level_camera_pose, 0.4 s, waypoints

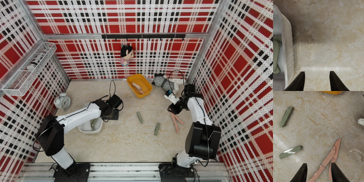R 233 745 467, -35 87 34, 71 1 70, 42. L -168 788 428, -2 94 34, 100 3 -2, 42. Camera 902, 0 77 64, 100 0 0
R558686367465587534571501570042 L458697357498594534600503498042

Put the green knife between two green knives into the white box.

R558686367465587534571501571042 L499709360481583553595502531042
